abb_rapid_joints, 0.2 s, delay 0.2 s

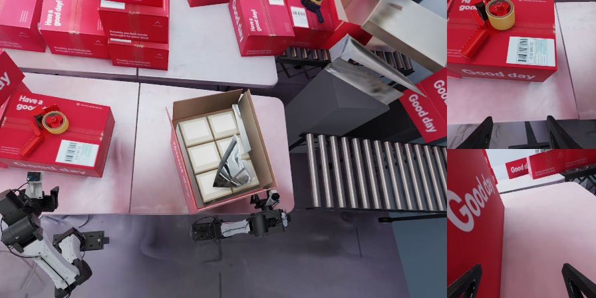R joints -86 113 56 -50 -78 -95, 187 -569 89, 97 14 -20, 10 -97 -22, 93. L joints 33 54 85 -85 25 30, 189 351 330, 67 -5 -74, -8 -100 -1, 61. Camera -9 -23 1415, 29 -25 -92, -8 -97 24
T_ROB_R: MoveAbsJ [-85.7,112.8,55.5,-50.4,-77.8,-95.2], vmax, fine, tool0;
T_ROB_R: g_MoveTo 92.6;
T_ROB_L: MoveAbsJ [33.4,54.5,85.2,-85.2,24.6,30.4], vmax, fine, tool0;
T_ROB_L: g_MoveTo 61.5;

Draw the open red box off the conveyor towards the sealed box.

T_ROB_R: MoveAbsJ [-84.6,112.7,52.6,-59.3,-76.8,-96.2], vmax, fine, tool0;
T_ROB_R: g_MoveTo 94.5;
